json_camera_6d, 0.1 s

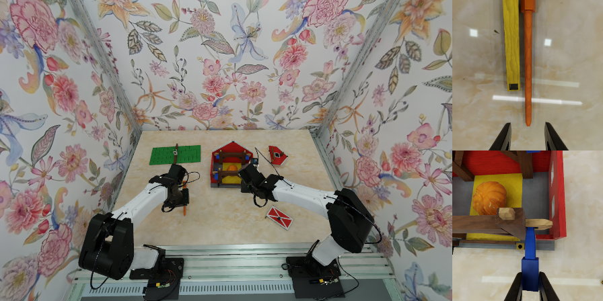R 107 152 881, -9 5 99, 99 7 9, 15. L -202 236 857, 4 48 87, 99 -15 3, 30. Camera 872, 1 -65 -76
{"right": {"position": [0.107, 0.152, 0.881], "rotation": [0.069, -0.996, 0.057, 0.993, 0.074, 0.088], "gripper": 0.015}, "left": {"position": [-0.202, 0.236, 0.857], "rotation": [-0.146, -0.863, 0.484, 0.988, -0.149, 0.032], "gripper": 0.030}}

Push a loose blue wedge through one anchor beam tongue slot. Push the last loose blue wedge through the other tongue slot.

{"right": {"position": [0.111, 0.158, 0.881], "rotation": [0.049, -0.989, 0.141, 0.995, 0.060, 0.074], "gripper": 0.000}, "left": {"position": [-0.202, 0.236, 0.857], "rotation": [-0.146, -0.863, 0.484, 0.988, -0.149, 0.032], "gripper": 0.031}}
